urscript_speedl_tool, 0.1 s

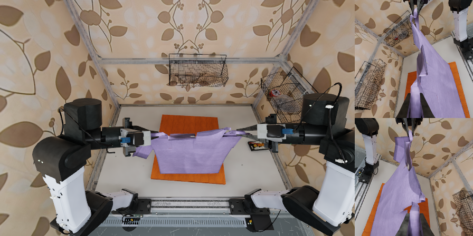R 188 372 245, -91 34 25, 3 -54 84, 12. L -73 376 241, 90 34 29, 3 59 -81, 11. Camera 913, -1 78 63, 100 1 0

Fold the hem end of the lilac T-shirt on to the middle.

speedl(in_tool([0.085, -0.021, -0.034, -0.20, 0.10, -0.43]), a=5) # right
rq_move(255) # right
speedl(in_tool([0.053, -0.007, -0.040, 0.24, -0.03, 0.42]), a=5) # left
rq_move(255) # left
